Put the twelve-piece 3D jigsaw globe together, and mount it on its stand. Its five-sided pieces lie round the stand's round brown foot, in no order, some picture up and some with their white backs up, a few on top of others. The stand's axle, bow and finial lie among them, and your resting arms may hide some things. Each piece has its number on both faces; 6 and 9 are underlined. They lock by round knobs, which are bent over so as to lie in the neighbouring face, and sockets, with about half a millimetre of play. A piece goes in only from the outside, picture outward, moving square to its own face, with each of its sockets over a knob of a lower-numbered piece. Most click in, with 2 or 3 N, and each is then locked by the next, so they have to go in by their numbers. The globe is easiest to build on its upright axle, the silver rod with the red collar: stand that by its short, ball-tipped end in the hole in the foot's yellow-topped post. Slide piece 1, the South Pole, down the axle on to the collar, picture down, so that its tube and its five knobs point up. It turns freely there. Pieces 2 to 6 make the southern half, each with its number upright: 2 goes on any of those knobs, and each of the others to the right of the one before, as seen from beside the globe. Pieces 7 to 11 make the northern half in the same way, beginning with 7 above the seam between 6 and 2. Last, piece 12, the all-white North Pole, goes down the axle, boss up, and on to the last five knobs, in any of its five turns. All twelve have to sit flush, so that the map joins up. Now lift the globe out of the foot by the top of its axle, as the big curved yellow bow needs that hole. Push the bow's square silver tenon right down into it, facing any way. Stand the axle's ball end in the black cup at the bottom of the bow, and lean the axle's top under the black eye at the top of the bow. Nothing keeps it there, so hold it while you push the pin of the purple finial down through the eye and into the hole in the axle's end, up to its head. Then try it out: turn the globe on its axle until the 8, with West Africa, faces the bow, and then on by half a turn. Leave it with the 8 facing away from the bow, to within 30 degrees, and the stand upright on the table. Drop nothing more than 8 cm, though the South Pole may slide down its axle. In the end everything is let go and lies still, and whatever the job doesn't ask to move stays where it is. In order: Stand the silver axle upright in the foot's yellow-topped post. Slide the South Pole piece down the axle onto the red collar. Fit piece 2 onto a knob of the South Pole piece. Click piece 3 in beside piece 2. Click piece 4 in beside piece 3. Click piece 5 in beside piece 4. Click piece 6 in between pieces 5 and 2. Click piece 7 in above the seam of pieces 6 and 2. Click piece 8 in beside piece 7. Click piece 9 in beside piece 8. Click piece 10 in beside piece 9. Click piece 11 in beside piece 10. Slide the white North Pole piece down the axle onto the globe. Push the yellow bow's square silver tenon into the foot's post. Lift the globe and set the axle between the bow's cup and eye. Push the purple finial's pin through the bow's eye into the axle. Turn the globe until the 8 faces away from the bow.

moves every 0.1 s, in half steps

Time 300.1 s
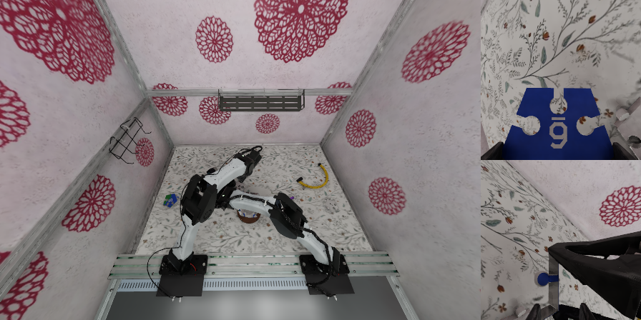C550 R483669366519529594568427509030 L487676373461578548572559462080

R511524524
R513528524
R511530524
R510528521
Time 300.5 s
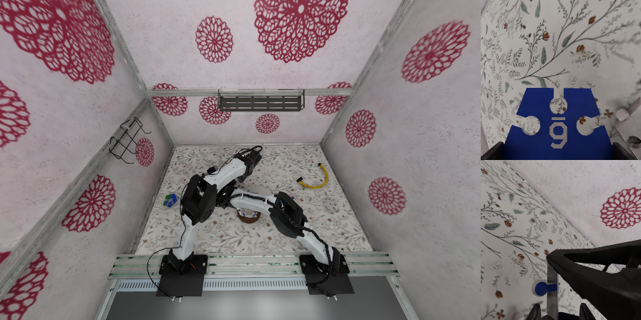C550 R483669367518529594568428509030 L487676373461578549572559463080

R512528518
R514528518
R513528516
R515528515
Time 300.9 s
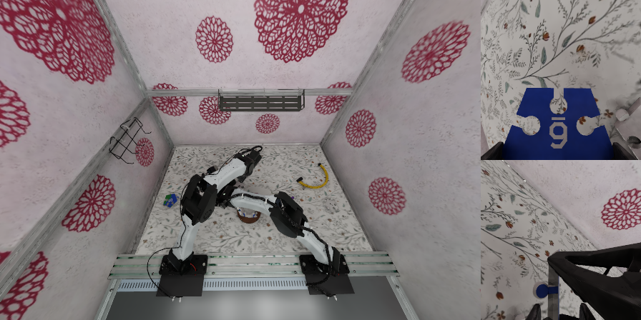C550 R483669368517529594569428510030 L487676373461578549572559463080

R515530515
R515528514
R512524510
R508518509
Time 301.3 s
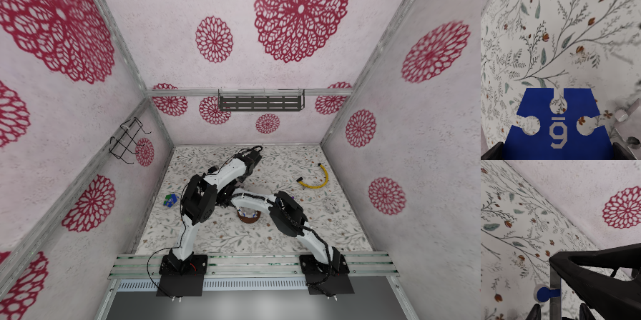C550 R484671369518530594569428509030 L487676374461578549572559463080

R507516505
R504512501 L498502498
R502504498
hold
